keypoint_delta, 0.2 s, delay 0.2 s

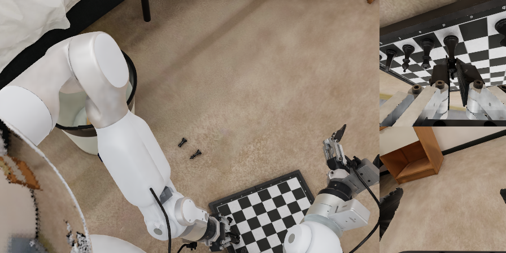R 385 827 388, 53 16 84, 75 37 -54, 101. L 125 1086 224, 60 80 1, 0 -1 100, 10. Camera 1142, 0 89 45, 100 0 0

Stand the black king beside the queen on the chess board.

L501506499501501491501500510
